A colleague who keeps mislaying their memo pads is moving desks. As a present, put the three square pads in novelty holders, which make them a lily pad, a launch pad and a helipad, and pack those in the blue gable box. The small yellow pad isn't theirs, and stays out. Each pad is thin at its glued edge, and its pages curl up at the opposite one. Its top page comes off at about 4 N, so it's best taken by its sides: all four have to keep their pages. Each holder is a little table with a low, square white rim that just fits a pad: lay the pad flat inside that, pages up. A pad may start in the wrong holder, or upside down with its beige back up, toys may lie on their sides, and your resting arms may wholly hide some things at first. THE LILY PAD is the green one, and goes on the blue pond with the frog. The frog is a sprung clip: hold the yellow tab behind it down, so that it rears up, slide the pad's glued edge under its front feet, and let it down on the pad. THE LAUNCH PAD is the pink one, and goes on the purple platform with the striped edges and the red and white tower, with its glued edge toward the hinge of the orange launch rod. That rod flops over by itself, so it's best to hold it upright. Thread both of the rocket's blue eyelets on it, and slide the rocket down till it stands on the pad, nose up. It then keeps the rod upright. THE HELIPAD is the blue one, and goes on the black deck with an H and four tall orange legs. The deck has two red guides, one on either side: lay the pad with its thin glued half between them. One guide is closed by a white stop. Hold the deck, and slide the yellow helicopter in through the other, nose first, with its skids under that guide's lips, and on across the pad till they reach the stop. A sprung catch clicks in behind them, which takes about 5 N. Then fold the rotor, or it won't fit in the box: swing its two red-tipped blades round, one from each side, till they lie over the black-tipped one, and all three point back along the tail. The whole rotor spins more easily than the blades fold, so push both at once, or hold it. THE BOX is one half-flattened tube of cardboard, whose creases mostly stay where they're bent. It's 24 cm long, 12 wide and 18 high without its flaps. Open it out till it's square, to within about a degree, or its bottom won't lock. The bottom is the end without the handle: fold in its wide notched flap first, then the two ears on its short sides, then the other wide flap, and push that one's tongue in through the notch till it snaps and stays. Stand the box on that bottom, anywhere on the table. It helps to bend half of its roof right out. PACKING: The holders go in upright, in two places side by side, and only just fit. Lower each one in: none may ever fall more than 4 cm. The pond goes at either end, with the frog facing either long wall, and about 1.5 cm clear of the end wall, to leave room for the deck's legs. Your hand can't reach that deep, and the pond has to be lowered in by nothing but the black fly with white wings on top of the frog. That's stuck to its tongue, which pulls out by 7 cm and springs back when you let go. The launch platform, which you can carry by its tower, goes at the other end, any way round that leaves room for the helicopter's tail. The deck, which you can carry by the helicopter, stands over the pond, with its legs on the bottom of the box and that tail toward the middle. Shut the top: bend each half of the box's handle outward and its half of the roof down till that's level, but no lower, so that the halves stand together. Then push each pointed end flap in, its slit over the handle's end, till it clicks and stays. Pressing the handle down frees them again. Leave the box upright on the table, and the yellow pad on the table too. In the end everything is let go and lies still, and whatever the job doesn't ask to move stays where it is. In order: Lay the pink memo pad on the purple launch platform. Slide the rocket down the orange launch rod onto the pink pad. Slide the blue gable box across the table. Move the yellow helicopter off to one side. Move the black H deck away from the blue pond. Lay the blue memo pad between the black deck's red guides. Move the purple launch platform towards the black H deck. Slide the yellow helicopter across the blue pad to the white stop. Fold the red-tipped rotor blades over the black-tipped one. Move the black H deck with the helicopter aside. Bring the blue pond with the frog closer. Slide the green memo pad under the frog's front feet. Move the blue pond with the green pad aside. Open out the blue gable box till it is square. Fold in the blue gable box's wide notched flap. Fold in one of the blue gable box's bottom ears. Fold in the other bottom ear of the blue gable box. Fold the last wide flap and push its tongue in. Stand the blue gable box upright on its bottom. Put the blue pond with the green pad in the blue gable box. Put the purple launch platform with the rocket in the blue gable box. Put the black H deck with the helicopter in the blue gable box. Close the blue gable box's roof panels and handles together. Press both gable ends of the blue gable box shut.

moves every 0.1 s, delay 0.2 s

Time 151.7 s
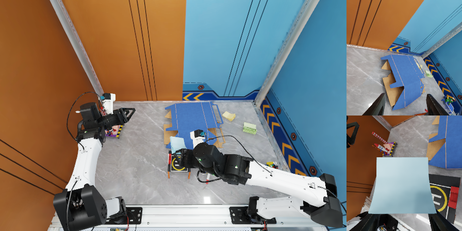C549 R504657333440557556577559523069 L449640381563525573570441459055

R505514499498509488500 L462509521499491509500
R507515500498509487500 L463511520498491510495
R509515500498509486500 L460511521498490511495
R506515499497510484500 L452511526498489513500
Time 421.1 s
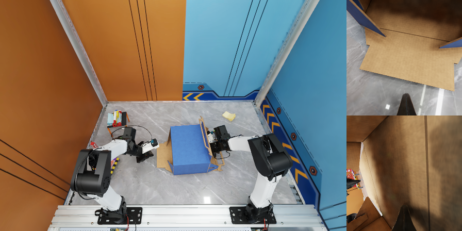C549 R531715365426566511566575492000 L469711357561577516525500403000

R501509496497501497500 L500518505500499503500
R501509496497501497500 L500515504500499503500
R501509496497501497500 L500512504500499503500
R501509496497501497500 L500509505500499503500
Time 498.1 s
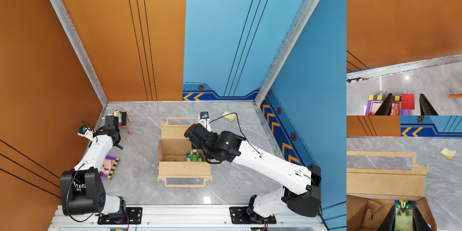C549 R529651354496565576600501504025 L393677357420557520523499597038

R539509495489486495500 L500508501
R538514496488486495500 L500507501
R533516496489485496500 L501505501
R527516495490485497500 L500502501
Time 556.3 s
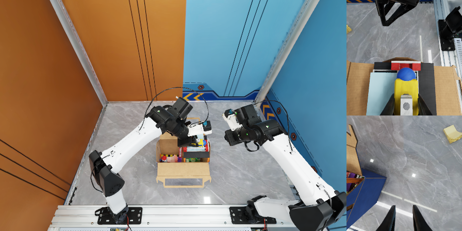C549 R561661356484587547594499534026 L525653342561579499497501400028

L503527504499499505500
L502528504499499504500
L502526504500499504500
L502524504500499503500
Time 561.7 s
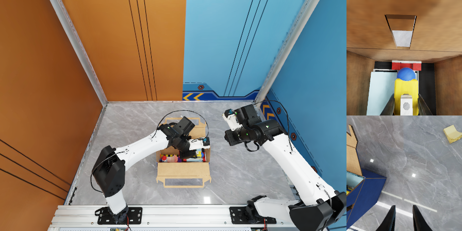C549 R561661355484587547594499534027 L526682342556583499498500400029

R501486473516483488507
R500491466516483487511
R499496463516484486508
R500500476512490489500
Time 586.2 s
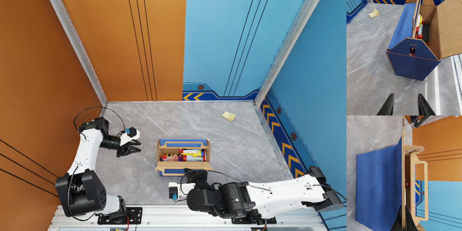C549 R509659317455544578502413550002 L460666345581558513514502401033

R498496523483496499500
R497500524483496499500
R495504524483496499500
R493507522484495500500
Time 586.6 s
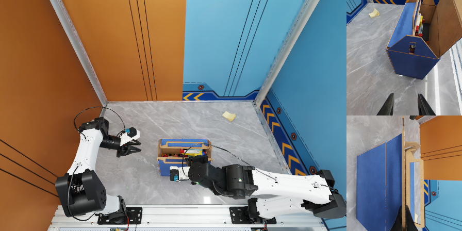C549 R511655326455556570503423564002 L460666345581558513514502401033

R493508513488495500500
R493510509489495500500
R492510508490495500500
R492509506492495500500
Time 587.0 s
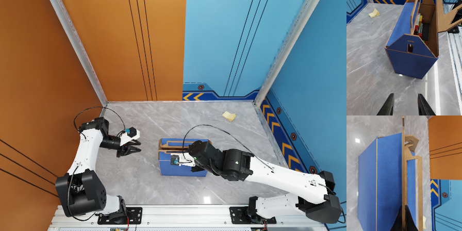C549 R511656334456565561503433574002 L460666345581558513514502401033

R492510505493495500500
R492510505493496500500
R492511506493496500500
R492509503494496500500
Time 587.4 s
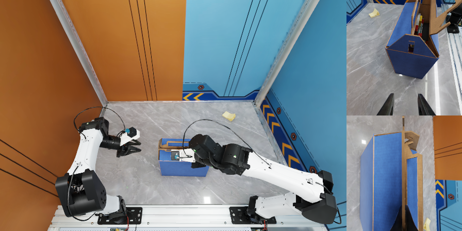C549 R511657336455569556503438578002 L460666345581558513514502401033

R492509502494496500500
R492510502494496500500
R492511504494496500500
R492511504494496500500
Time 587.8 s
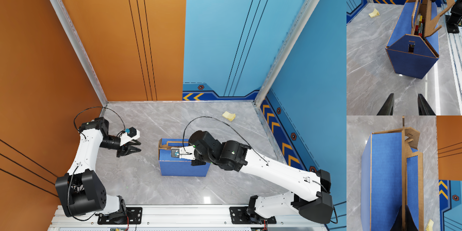C549 R511659338455572553503442581002 L460666345581558513514502401033

R492509503495496500500
R492508501496496500500
R492506499497496500500
R492505499498497500500
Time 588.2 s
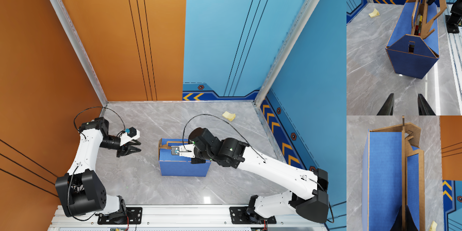C549 R511660340455574550503445583002 L460666345581558513514502401033

R492505499498497500500
R492505499498497500500
R492505499498496500500
R492505499498496500500
R493505499498497500500
R493504498498497500500
R493504498498497500500
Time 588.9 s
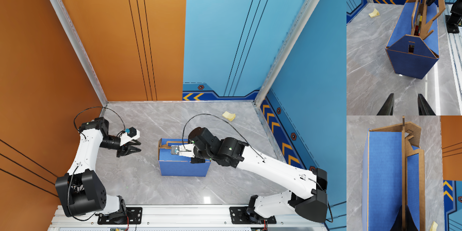C549 R511660340455574550503445584002 L460666345581558513514502401033

R493504498498497500500
R494504498498497500500
R494504498498497500500
R495504498498497500500
R495504498498497500500
R495504498498497500500
R495504498499497500500
R495504497499497500500
R495504497499497500500
R496504498499497500500
R496504499
R496504498
R496504498499497500500
R496504498499497500524
R496504498499497500524
R496504498499498500515
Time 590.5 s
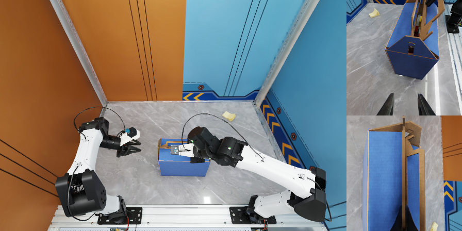C549 R511661340455574549502446584006 L460666345581558513514502401033

R496503499
R497503499
R498502500
hold
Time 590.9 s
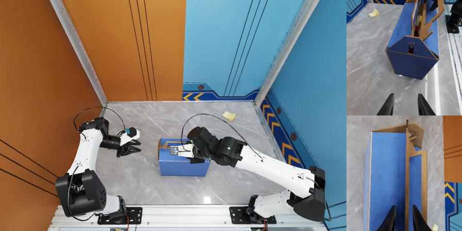C549 R510661340454575548501446584025 L460666345581558513514502401033

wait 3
R499498499501501499500
R499496499502503497500
R500494499503505495505
R502492499503507494505
R506492502503507495514
R508494505502506496511
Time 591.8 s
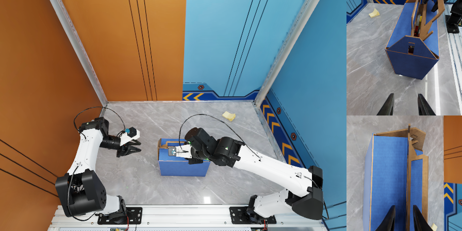C549 R508660339456575549500445584028 L460666345581558513514502401033

R509496507501505497517
R507496508500504498511
R506496508500503498517
R506495509500502498511
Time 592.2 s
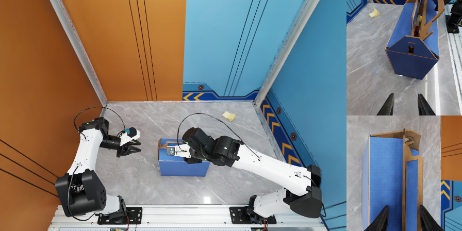C549 R508659339459575551501444583048 L460666345581558513514502401033

R505500509499502498506
R505505508498501498500
R504510508497500499500
R503512508496500499500
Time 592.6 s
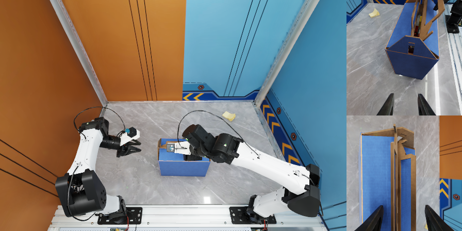C549 R509658342460575552502444583061 L460666345581558513514502401033

R502514507493500499500
R501517506489499499500
R501517505484499499494
R501514503480499500494
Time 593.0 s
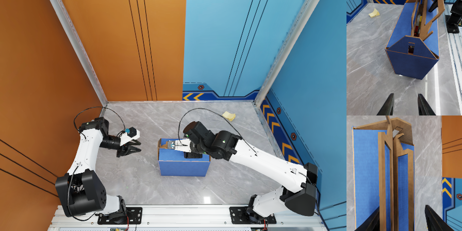C549 R510660345461577549503447585061 L460666345581558513514502401033

R501512500478499500493
R503514497477499500500
R504516492477498499488
R505515488478498499490
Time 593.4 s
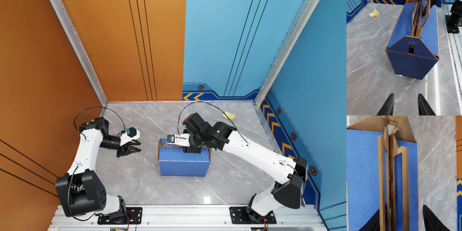C549 R509664348460584536504462592054 L460666345581558513514502401033

R504514487479499498488
R505513487480499498489
R505513487479499498488
R505513487479500499488
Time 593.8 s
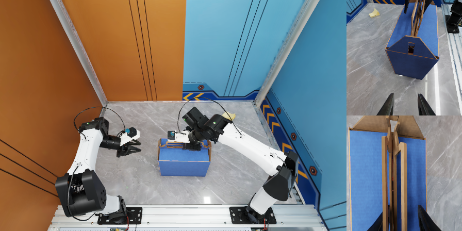C549 R509667348459589520503480598038 L460666345581558513514502401033

R505509488484500499491
R505506490490500498500
R505503491493500498500
R505503492494500498500
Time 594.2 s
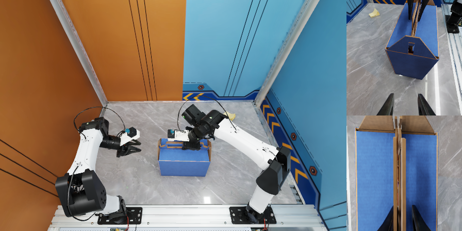C549 R508669347458591506503494600023 L460666345581558513514502401033

R505503493495500498500
R505503494495500498500
R505503494495500498500
R505503494495500498500
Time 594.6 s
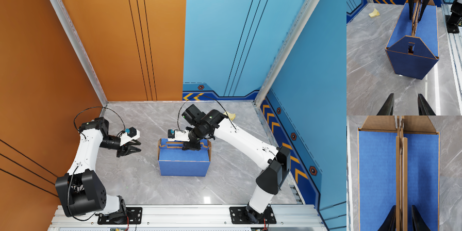C549 R509669346458591505503496600023 L460666345581558513514502401033

R505503494496500498500
R505503494496501498500
R504503495496501498500
R504503495496500498500
R504503495496500498500
R504503495497500498500
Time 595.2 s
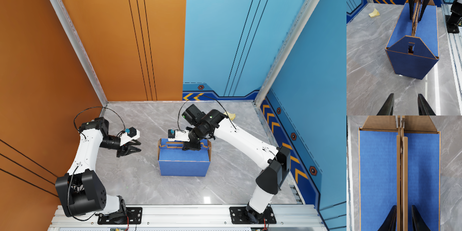C549 R509669346458591504503496600023 L460666345581558513514502401033

R504503496497500498500
R504503495497500498500
R504503496497501498500
R504503496497501498500
R504503496497500498500
R504503496497500498500
R504503496497500498500
R504503495497500498500
R504503496497501498500
R503503496497501499500
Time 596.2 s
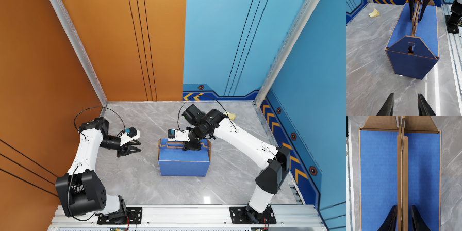C549 R509669346459591504503497600023 L460666345581558513514502401033

R503503497
R503503497
R502503497
R502503497
R502503497
R502503497
R502503497
R502503497
R502503497
R502503497
R502502498
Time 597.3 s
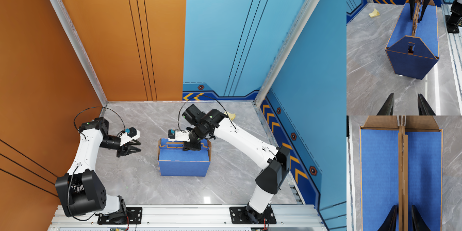C549 R509670345459591503503498600023 L460666345581558513514502401033

R502502498
R502502499499500499495
R501502499500500499495
R501502499500500499492
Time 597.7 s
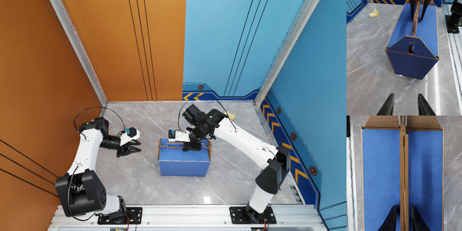C549 R509670345459591502503499600022 L460666345581558513514502401033

R501502500500500499492
R501502500500500499493
R501502500500500499495
R501502500500500499495
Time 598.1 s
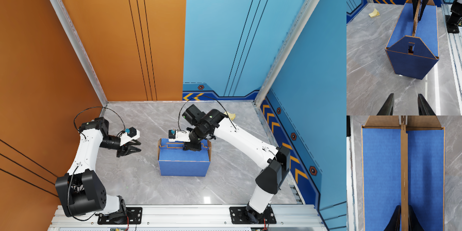C549 R510670345459591502503500600011 L460666345581558513514502401033

R501502500500500499495
R501502500500500499495
R501502500500500499495
R501501501
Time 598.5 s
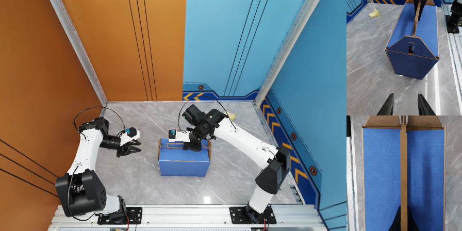C549 R510670344459591501503500600005 L460666345581558513514502401033

R501501501501500499506
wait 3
R501501501501500500521 L511500501500503500500
R501501501501500500521 L521500502500507500500
R501501500500500500513 L530500503500510500500
L533500505500511500500
L533501507500510500500
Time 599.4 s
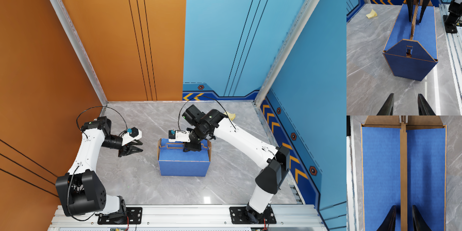C549 R510670344460592501503500600025 L463666344581558509510502400033

L532501507500509500500
R500488500 L522501507500506500500
R500476500 L511500506
R500465500 L503500506
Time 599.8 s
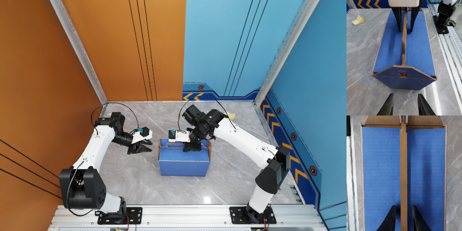C549 R510670344460592501503500600025 L474666344581558498497502400033

R500459501 L502500504
R507460498501499504500 L502500504
R513463496500499507500 L501501504
R526473495499499511506 L501501504
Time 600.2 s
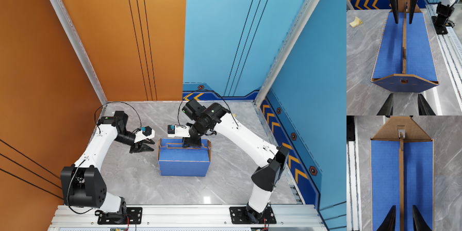C549 R509660345458591503503499600025 L476666345581558497495501400033

R535476493500498515506 L501501504
R535476490502497516500 L501501503
R533476491504496518500 L501501504
R529480493505494519500 L501501503
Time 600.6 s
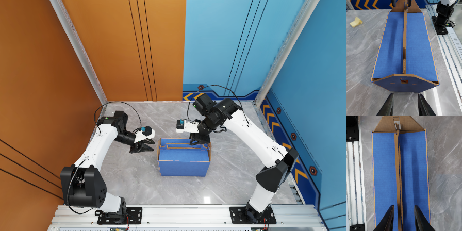C549 R519657346454589501507503600030 L476666345581558497496501400033

R526486494504494517500 L501501503
R528488495505494516505 L501501503
R528488494506493517505 L501501503
R527489493506493516500 L502501503
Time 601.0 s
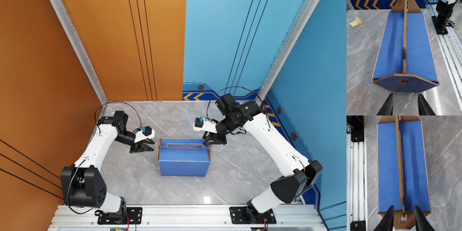C549 R532655345444583501509504600031 L476666345581558497496501400033

R528493492506493517500 L502501503
R525496490506493517500 L501501503
R523498489505493516500 L501501503
R512494490506493513500 L501501503
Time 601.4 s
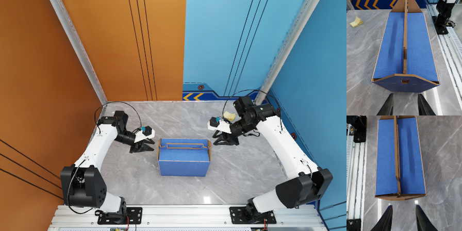C549 R544656346435576503509503600035 L476666345581558497496502400033

R503496490506493512500 L501501503
R499500491505494512500 L501501503
R499503492504496511500 L501500502
R499500496505497511500 L501500502
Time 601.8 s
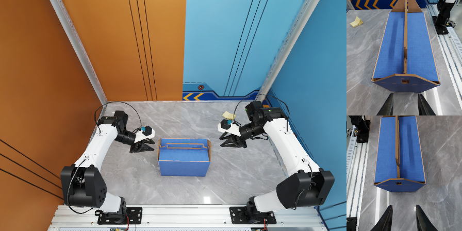C549 R551659345428569502506503600035 L476666346581558497496502400033

R497497497506497510500
R496494498507497509500
R497494498506498508500
R498495498506499508500
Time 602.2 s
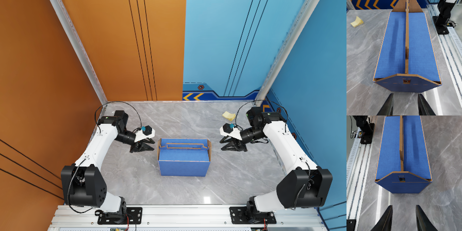C549 R552664344424565500504504600035 L476666346581558498496502400033

R498496498505499508500
R497495497505499507500
R496491498505499506500
R496489498505499505500
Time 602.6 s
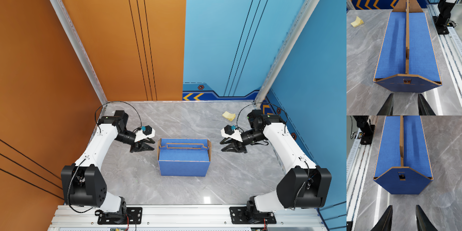C549 R553666344422562501504503600035 L476666346581558498496502400033

R496488498504499505500
R496488497504499505500
R496488497504499505500
R497489497503499504500
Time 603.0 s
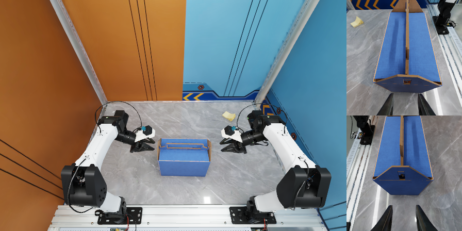C549 R553666344421561501503502600035 L476666346581558498496502400033

R497489497503500504500
R497489497503500504500
R496489497503500504500
R496489497503500504500
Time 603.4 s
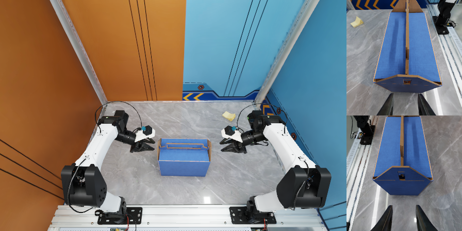C549 R553666344421561501503501600035 L476666346581558497496502400033

R496489497503500504500
R496489497502500504500
R496489496502500504500
R497491497502499504500
R497492497501500503500
R498493497501500503500
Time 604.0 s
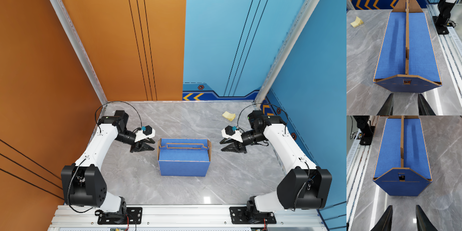C549 R552665344420560502503500600035 L476666346581558497496502400033

R498493497
R498493497
R498493497
R498493497
R498494497
R498496498
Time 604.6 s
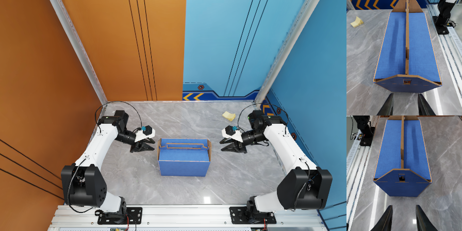C549 R552665344420559502503500600035 L476666346581558497496502400033

R499498499
hold
hold
R493501499 L506499499
